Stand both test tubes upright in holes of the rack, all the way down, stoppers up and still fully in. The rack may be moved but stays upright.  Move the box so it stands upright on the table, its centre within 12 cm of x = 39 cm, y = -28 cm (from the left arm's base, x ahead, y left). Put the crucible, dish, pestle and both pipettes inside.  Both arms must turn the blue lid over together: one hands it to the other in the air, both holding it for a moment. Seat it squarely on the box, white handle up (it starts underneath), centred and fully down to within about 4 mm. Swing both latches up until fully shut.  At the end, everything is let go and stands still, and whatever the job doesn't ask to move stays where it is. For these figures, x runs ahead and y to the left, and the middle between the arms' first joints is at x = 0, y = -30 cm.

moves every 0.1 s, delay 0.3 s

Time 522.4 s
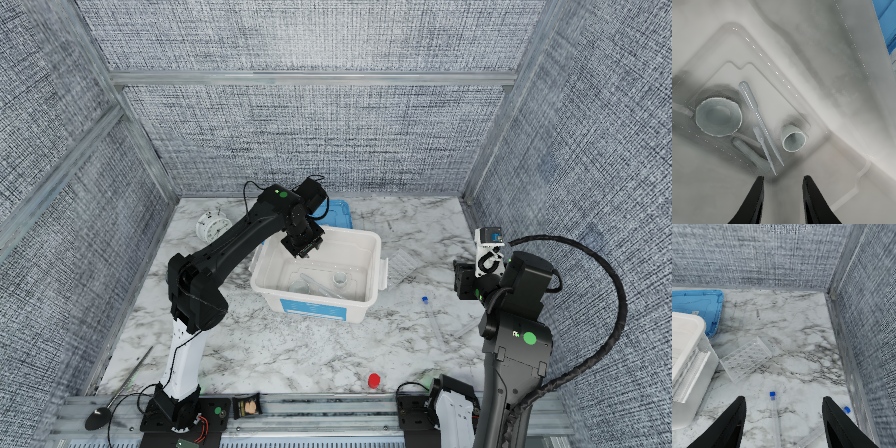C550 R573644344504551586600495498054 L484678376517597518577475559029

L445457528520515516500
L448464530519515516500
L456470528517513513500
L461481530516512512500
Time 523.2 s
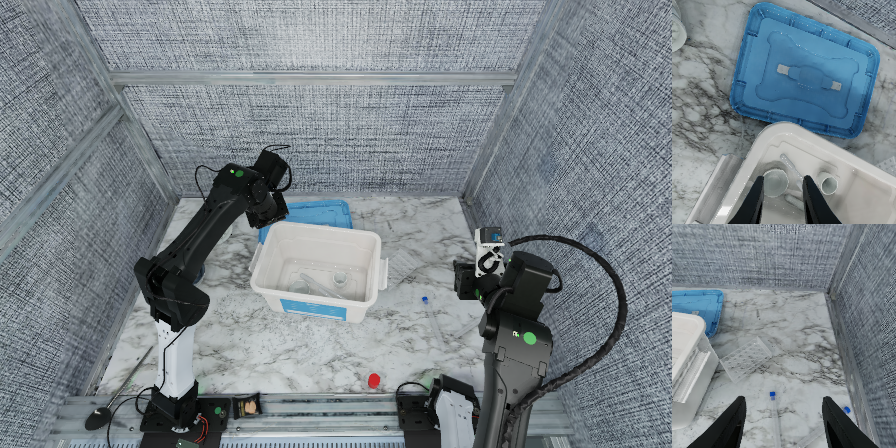C550 R573644344504551586600495498054 L459664392502591541594484530029

L474506537512508508500
L481497529511506505500
L483506528509505505500
L483515529507504506500
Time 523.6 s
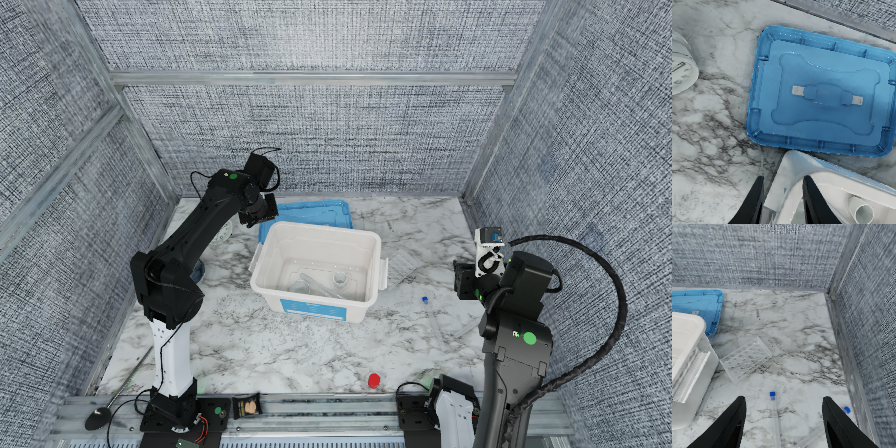C550 R573644344504551586600495498054 L450671401499589545597490521029

L481526532505504506500
L483521527504503505500
L483522527504503505500
L483520528505504505500
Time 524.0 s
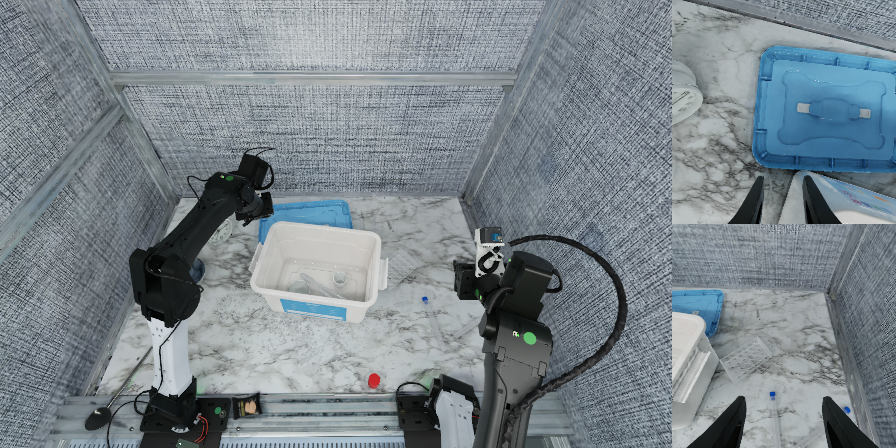C550 R573644344504551586600495498054 L447673406499587549598492516029

L482524532505504505500
L484519526504503505500
L484523525503503505500
L485522526504503504500
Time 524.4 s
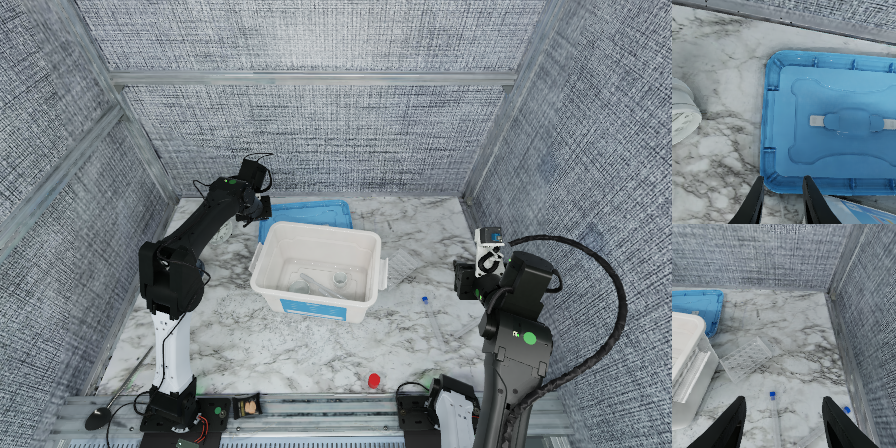C550 R573644344504551586600495498054 L442683414496587549599497513029

L484523529505503504500
L484526526505503504500
L487522521505502503500
L491516517506502502500
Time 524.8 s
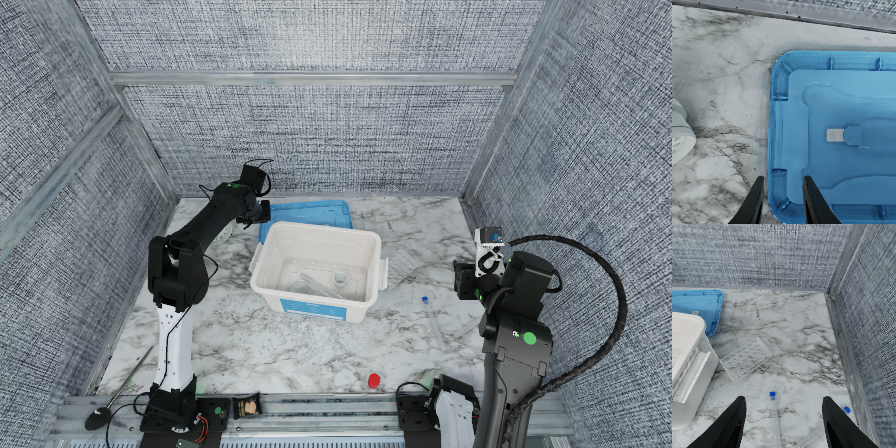C550 R573644344504551586600495498054 L439694419495588548599501510029

L492512514506501502500
L492511513505501502500
L492510511504500501500
L492509510504500501500
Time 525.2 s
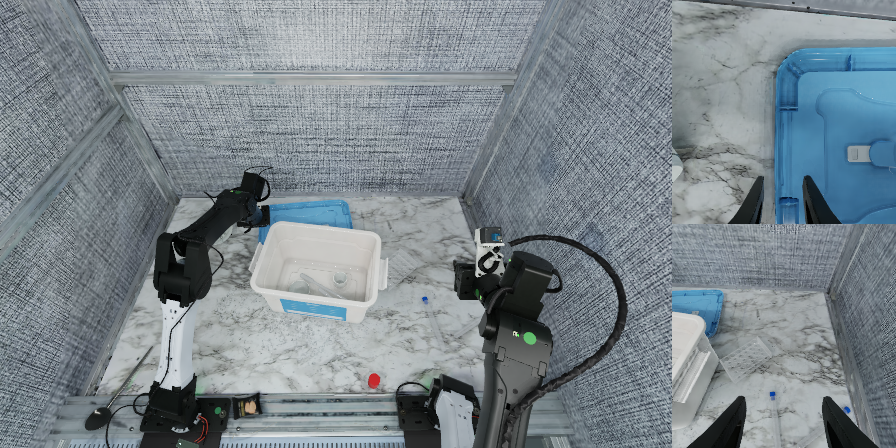C550 R573644344504551586600495498054 L437703423494587548600503508029

L491508508504500501500
L492507507503500501500
L492507507503500501500
L492507507503500501500
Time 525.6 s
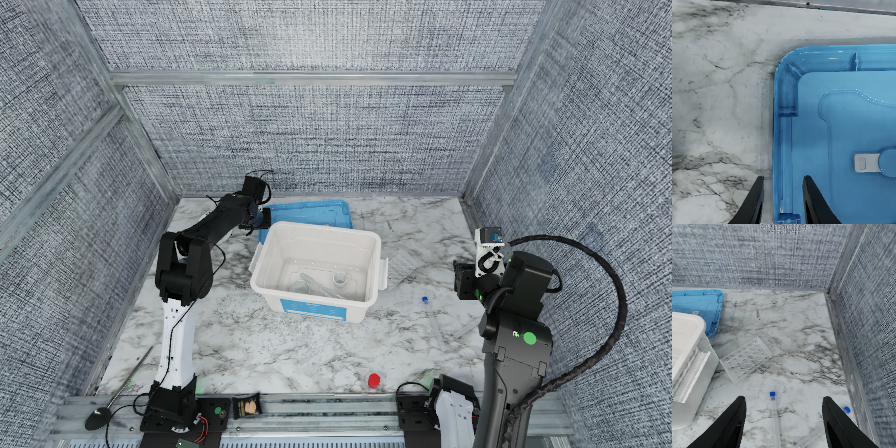C550 R573644344504551586600495498054 L437706424494587549600503507029

L492505506503500501500
L492502506503499501500
L492500507503499501500
L492499506503499501500
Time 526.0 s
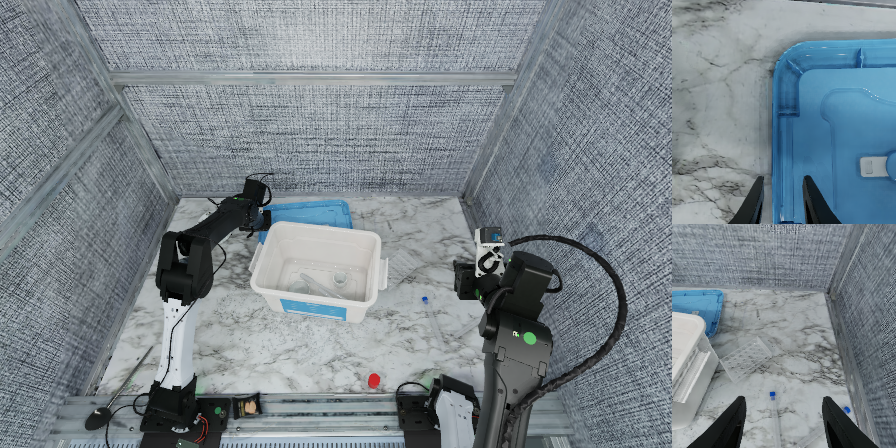C550 R573644344504551586600495498054 L437709424494587550600503507029

L492499506503499501500
L492498506503499501500
L492499506503499501500
L492499505503499501500
L492499505503499501500
L492499505
L492498506503499501500
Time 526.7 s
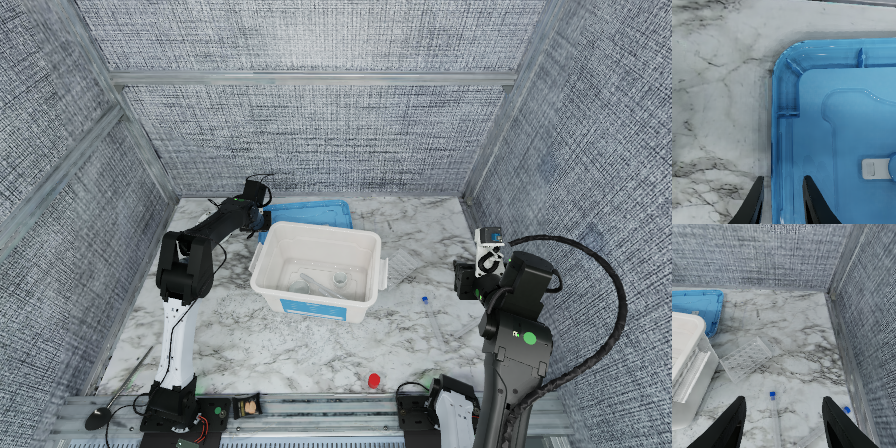C550 R573644344504551586600495498054 L437709424494586550600503507029

L492497506503499501500
L492497506503499501500
L492497506503499501500
L492497506503499501500
L492497506503499501500
L492498505
L494499503
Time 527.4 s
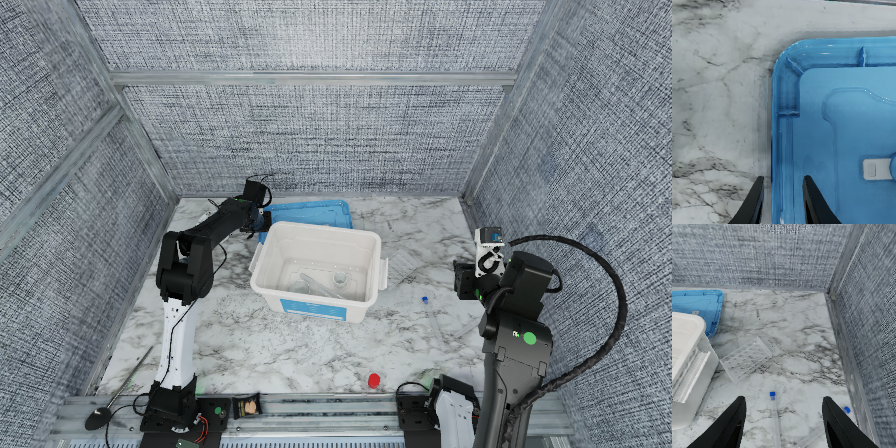C550 R573644344504551586600495498054 L437710424494586550600502507029

L496504500
L498508499
L498510499
L498507501
